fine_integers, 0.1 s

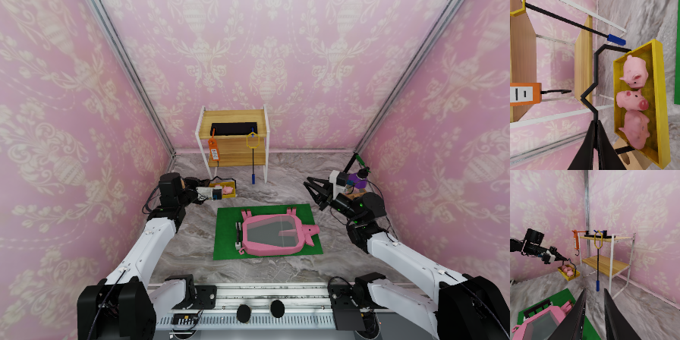R 308 -125 291, 61 78 12, 79 -62 -1, 25. L 369 262 208, 83 -36 -43, -47 -3 -88, 6. Camera -51 64 797, 63 0 -77, 0 -100 0
30755,-12536,29065,-15646,-7486,-17542,2515,36938,26188,20803,-14662,17878,-12959,560

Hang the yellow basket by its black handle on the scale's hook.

30763,-12532,29080,-15631,-7479,-17564,2520,37903,26317,23552,-13912,17394,-13509,0
